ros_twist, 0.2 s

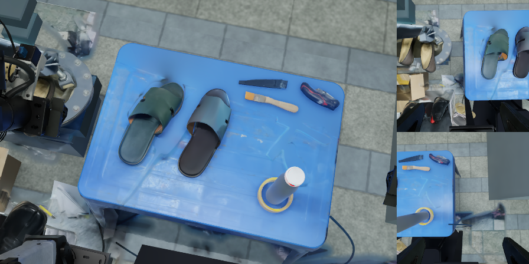R 275 -353 324, 47 0 -88, -1 -100 0, 92. L 273 349 311, 44 -2 -90, -2 -100 2, 92. Camera 54 -6 1075, 29 6 -95, 21 -98 0

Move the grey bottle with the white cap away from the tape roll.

right_twist: {linear: {x: -0.025, y: 0.051, z: -0.012}, angular: {x: 0.02, y: -0.08, z: 0.16}}
right_gripper: {position: 0.092}
left_twist: {linear: {x: 0.000, y: 0.000, z: 0.000}, angular: {x: 0.00, y: 0.00, z: 0.00}}
left_gripper: {position: 0.092}
